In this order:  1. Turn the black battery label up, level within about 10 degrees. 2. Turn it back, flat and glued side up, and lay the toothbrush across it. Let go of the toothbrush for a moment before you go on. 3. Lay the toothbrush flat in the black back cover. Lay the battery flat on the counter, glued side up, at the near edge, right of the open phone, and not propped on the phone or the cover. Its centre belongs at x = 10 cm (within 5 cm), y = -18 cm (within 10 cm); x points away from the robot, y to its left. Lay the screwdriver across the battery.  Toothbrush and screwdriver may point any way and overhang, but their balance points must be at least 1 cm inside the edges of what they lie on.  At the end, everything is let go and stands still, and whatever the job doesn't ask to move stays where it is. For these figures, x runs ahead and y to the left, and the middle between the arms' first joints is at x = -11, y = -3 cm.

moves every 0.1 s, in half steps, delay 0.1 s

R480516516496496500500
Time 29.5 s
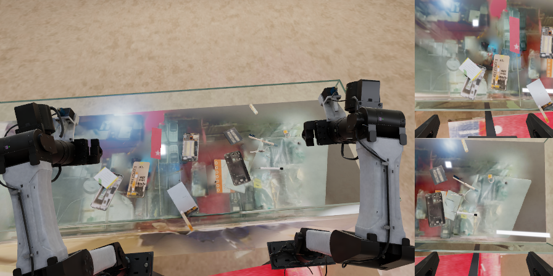C557 R580653350495588548599500510095 L409656334497589546600499509095

R463532533494494497500
R432560562488488497500
R416582580482488496500
R406594595482488494500
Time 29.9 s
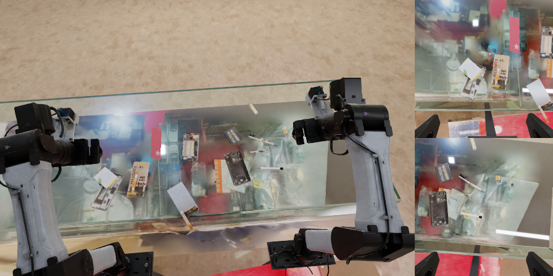C557 R573659356493590544598499518095 L409656334497589546600499509095

R404596601483490492500
R402596599485490492494
R402590599487490493494
R404584601490490495494
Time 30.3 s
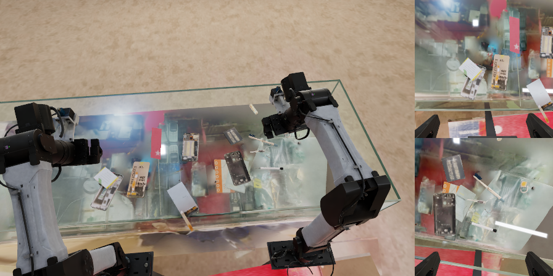C557 R553679373493596528595499530090 L409656334497589546600499509095

R402584599490488495500
R404592595488486495500
R405600589484484494500
R412608576483484492500
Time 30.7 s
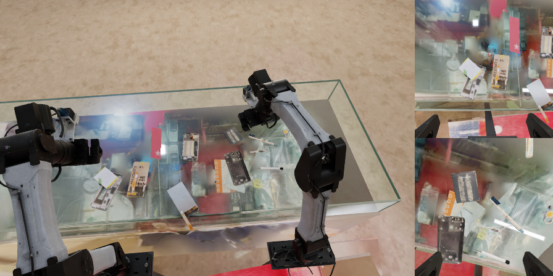C557 R539693388492597522593499537088 L409656334497589546600499509095

R422614561481484492500
R449600529481486492495
R471586507481486492495
R491548487484490494500
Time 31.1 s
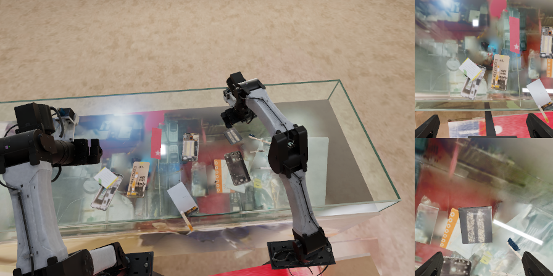C557 R527711401493598516590499543084 L409656334497589546600499509095

R497518488490494497500
R499504486494496497500
R497502486494496497500
R497502486494496497500
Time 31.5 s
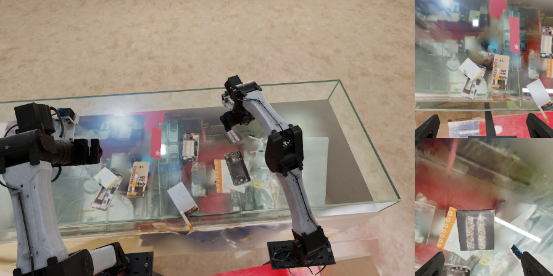C557 R526715401495599513589499545083 L409656334497589546600499509095

R497502486494496497500
R497502488
R497502492
R498504496
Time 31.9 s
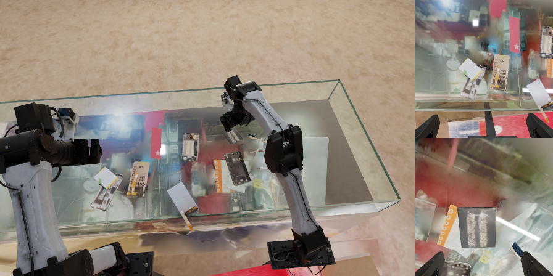C557 R526715400495599512589499546083 L409656334497589546600499509095

R500504498
R502508498
R502508498
R502508498
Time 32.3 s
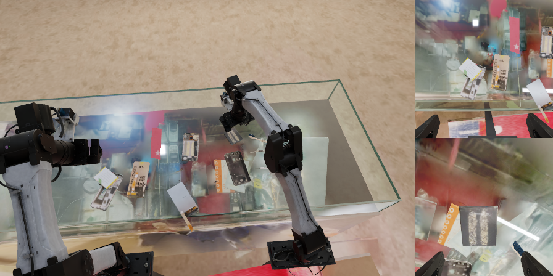C557 R526715400495599512588499547083 L409656334497589546600499509095

R502508498
R502506500
R502506500
R500504500
R500502500
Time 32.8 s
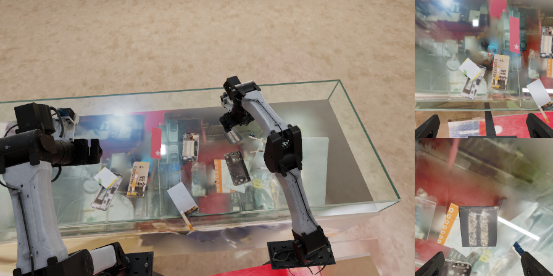C557 R526715400496599511588499547083 L409656334497589546600499509095

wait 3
R496518500498500500500
R492538497496500500500
R490564497492498497500
R488584497490498497500
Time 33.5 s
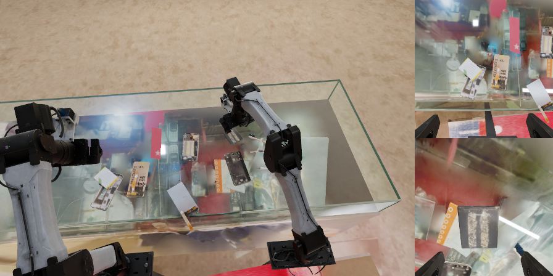C557 R526719399497600508588499547083 L409656334497589546600499509095

R488576499492498497500
R490558499
R490534503
R491520507
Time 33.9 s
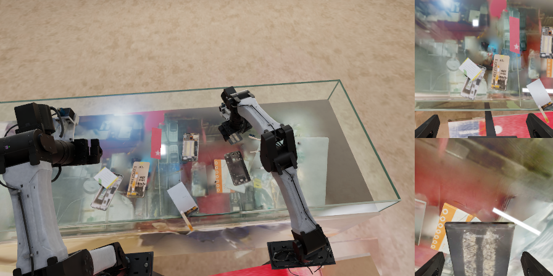C557 R526730398498600504588500547083 L409656334497589546600499509095

R492520503
R492520503
R492520503
R492520503
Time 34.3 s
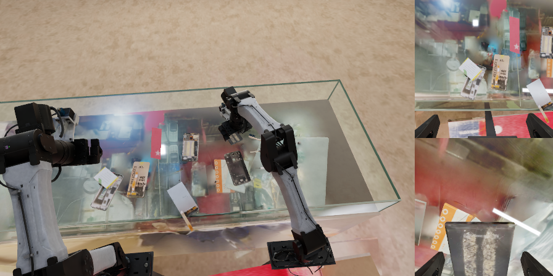C557 R526730398498600504588500548083 L409656334497589546600499509095

R492516503
R492514503
R492514503502500502495
R492514503502500502495
R494514503502500500490
R494514503502500500490
R496514504502500498490
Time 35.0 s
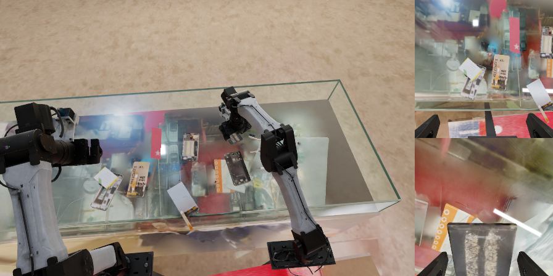C557 R525730398497600504588501548073 L409656334497589546600499509095

R498512502502500498490
R498512500500500498490
R498512500500500500490
R500512498498500498490
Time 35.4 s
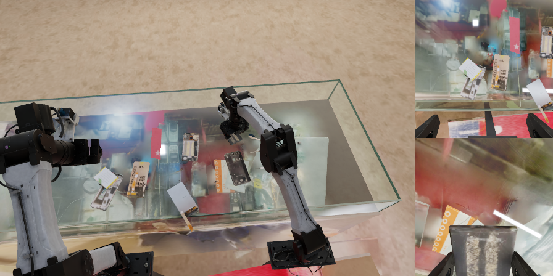C557 R524730399497600505588501548061 L409656334497589546600499509095

R500512498498500498495
R500512498498500498495
R500512498498500498495
R500498500500500500505
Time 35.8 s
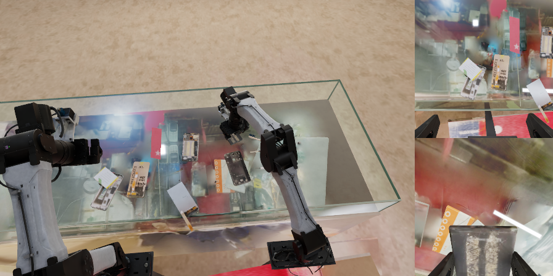C557 R524730399497600505588501548061 L409656334497589546600499509095

R502484500
R500460500504500500500
R500436500
R495398514519500508500
R490360525533500513500
R479314548556500526500
R466264577581500536500
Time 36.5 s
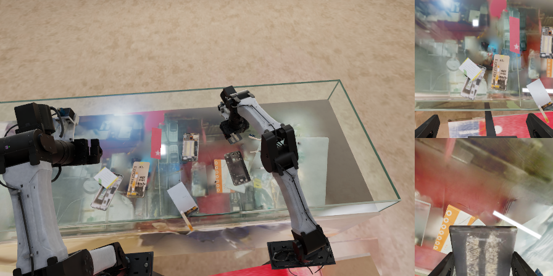C557 R524727398496600507588500548061 L409656334497589546600499509095

R456232598598500544500
R449224608606500546500
R452228602604500546500
R457232592602500546500
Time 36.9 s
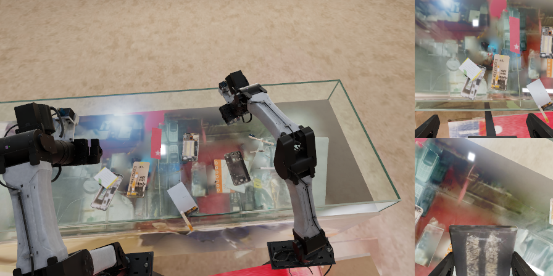C557 R518696410478585548588496548061 L409656334497589546600499509095

R464224577602500546500
R472208564604500548500
R478186544606500548500
R485168529608500549500
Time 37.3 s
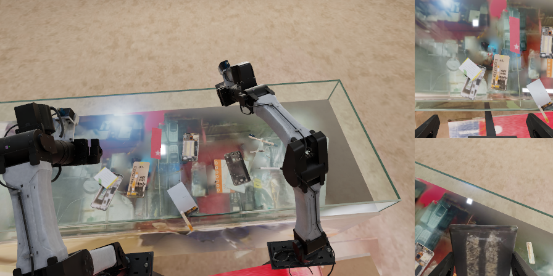C557 R514673420466557575589493546061 L409656334497589546600499509095

R493160505608500549500
R504160484608500549500
R516164461606500548500
R526164440606500550500
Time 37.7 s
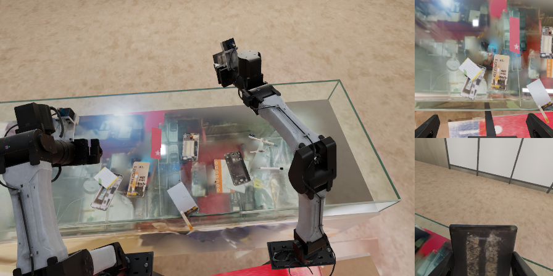C557 R511645424459522589590491543061 L409656334497589546600499509095

R538166417608500551500
R546170394608500551500
R559178369610500551500
R567186348609500553500
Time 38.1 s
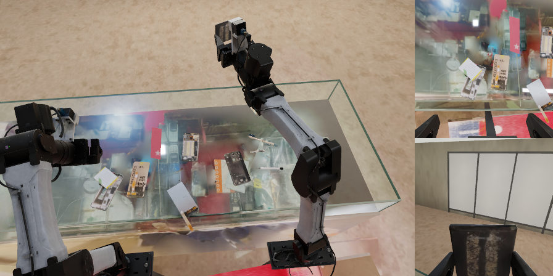C557 R511615421459478589591491540061 L409656334497589546600499509095

R580198323613500553500
R592208302615500555500
R604224277621500558500
R614246258625500560500
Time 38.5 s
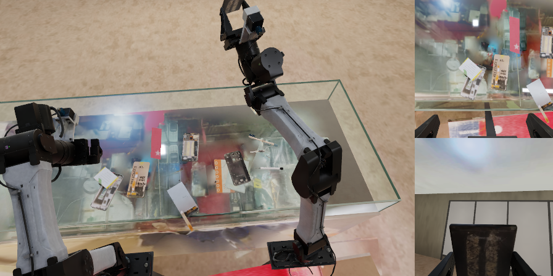C557 R516587408467436570593493537061 L409656334497589546600499509095

R614302260621500558500
R606360275611498553500
R586418319590500543500
R568450354571498533500
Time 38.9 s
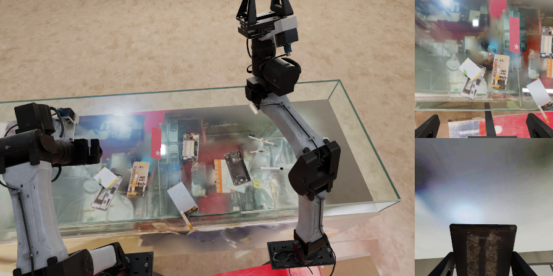C557 R530561378491402518594498534061 L409656334497589546600499509095

R550462394546498523500
R538462421529498513500
R528460440517498508500
R523460454512500505500
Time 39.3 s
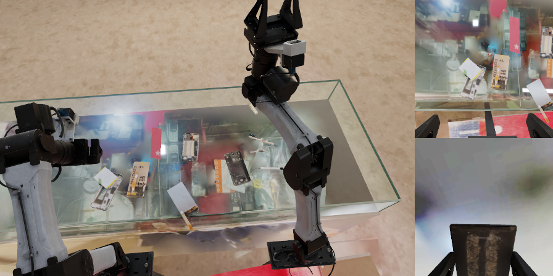C557 R534561370499400502594499534061 L409656334497589546600499509095

R518462464508500503500
R515464467
R512468475
R508476483
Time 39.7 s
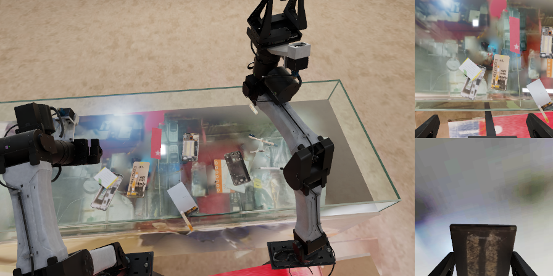C557 R535559366501400498594500534061 L409656334497589546600499509095

R508478485
R508480485
R508484485
R505492490
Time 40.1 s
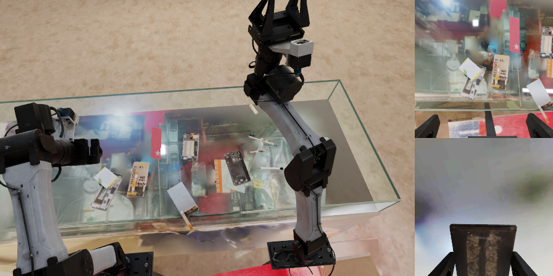C557 R536557365500400498594500534061 L409656334497589546600499509095

hold
R497504506
R497506508
R497506508
R497506508
R497506508
R497506506
R497506506
R497506508
R497504506
R492504519485506492500
R485504531473512485500
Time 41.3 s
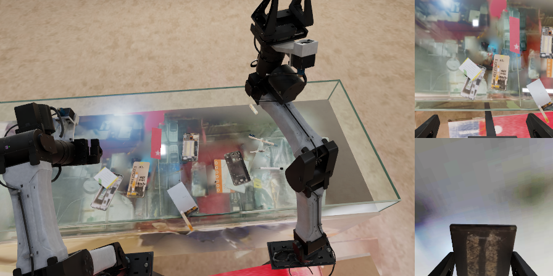C557 R536556364501400498594500534061 L409656334497589546600499509095

R477516546453524471500
R480516542443536462500
R478544540436542452500
R476568542433544443500
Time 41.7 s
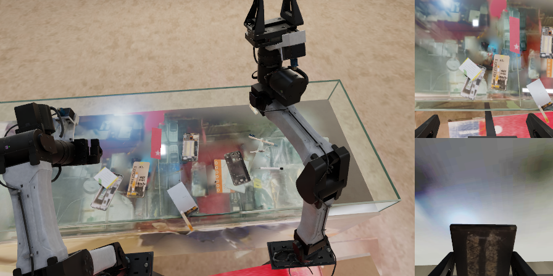C557 R531563374484406531596492525061 L409656334497589546600499509095

R471616551430542433500
R468650559429540427500
R472680556429534423500
R478694544433528423500
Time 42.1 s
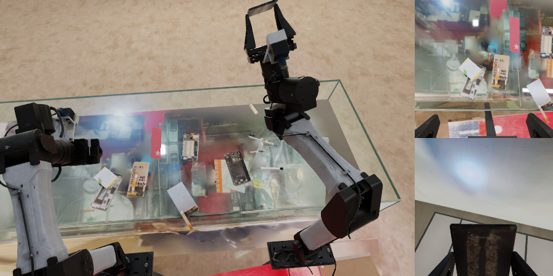C557 R527580380467431565594470517061 L409656334497589546600499509095

R490694523441522424500
R499690506447516427500
R507682487450510431500
R514678475454504433500
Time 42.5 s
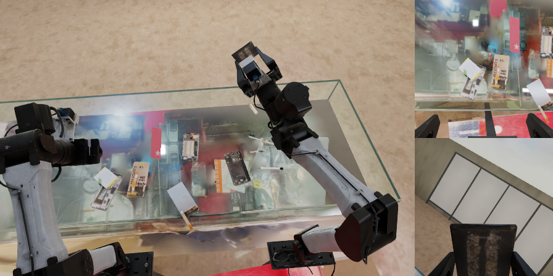C557 R524615385455478587578443526061 L409656334497589546600499509095

R520674464456500435500
R522670456456496437500
R526666444456490439500
R530662437455488443500
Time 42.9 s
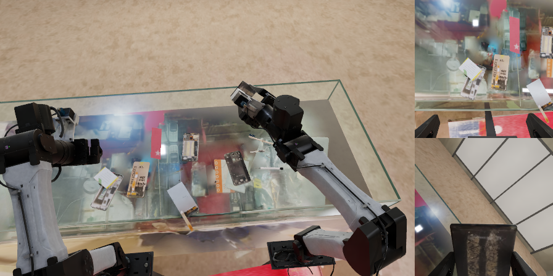C557 R527647380455522587556432546061 L409656334497589546600499509095

R535658425453484445500
R538654417451482447500
R541648406449478449500
R544644398447474451500
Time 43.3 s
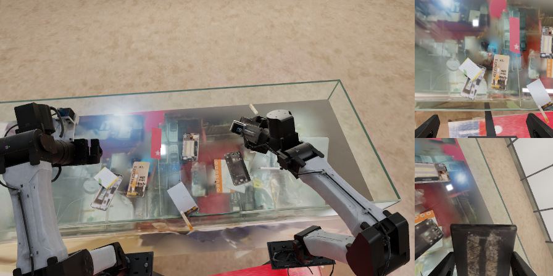C557 R532676368463560570532437571061 L409656334497589546600499509095

R547638386440472452500
R552632380436470454500
R552634374428470455500
R555644369420470454500
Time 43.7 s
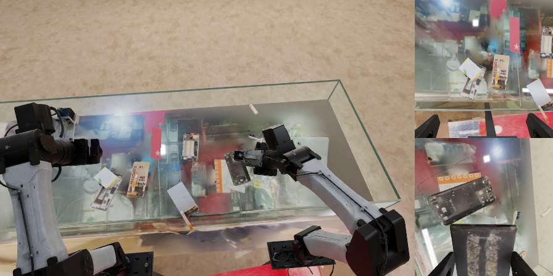C557 R540699350476588541510461591061 L409656334497589546600499509095

R545646392431476463500
R532644417444480472500
R514612457471486487500
R501582492492490499500
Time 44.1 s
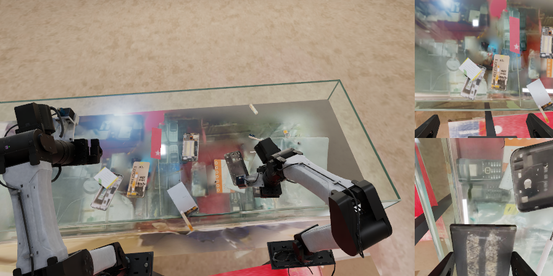C557 R549726330496600496496503600061 L409656334497589546600499509095

R488548519507492507500
R483532529513494509500
R486528523509494507500
R491528513506494505500
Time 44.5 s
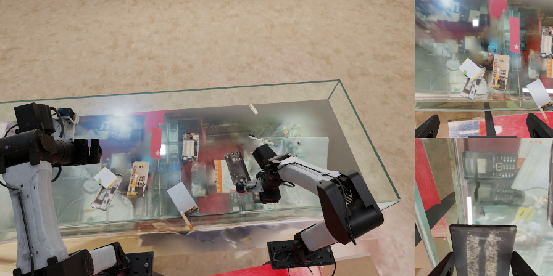C557 R549729331496600498495501600061 L409656334497589546600499509095

R493526507504496504500
R491526507504496504500
R491524507504494504514
R493522507502496504500
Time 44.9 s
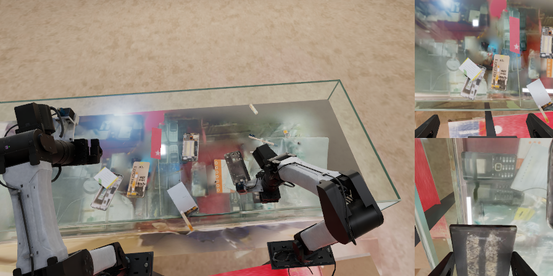C557 R549730331495600499495500600064 L409656334497589546600499509095

R500500500500500500496
R500500500500500500491
R500500502500500500492
hold
